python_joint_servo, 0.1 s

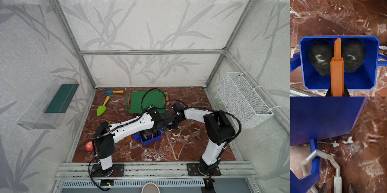R joints 21 105 58 -33 -35 -75, 281 -91 24, -7 59 -80, 99 15 2, 29. L joints -62 102 90 -77 -18 -83, 203 30 154, 28 11 -95, 37 -93 0, 12. Camera -133 63 882, 65 0 -76, -1 -100 -1
right.servo_j([0.360, 1.832, 1.015, -0.573, -0.604, -1.309])
right.gripper.move(0.029)
left.servo_j([-1.090, 1.774, 1.576, -1.335, -0.309, -1.451])
left.gripper.move(0.012)

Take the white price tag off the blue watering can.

right.servo_j([0.354, 1.857, 1.012, -0.561, -0.621, -1.306])
left.servo_j([-1.091, 1.779, 1.578, -1.329, -0.309, -1.455])
left.gripper.move(0.000)
